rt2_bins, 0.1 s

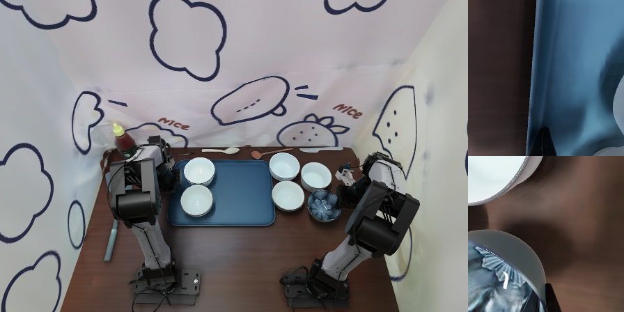R 243 -330 71, -1 23 -97, 1 -97 -23, 7. L 313 254 16, 1 -18 -98, 14 -97 18, 0. Camera -156 43 925, 57 -1 -82, 2 -100 2

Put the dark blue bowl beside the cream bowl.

0 128 128 128 128 128 128 255 128 128 128 128 128 128 255
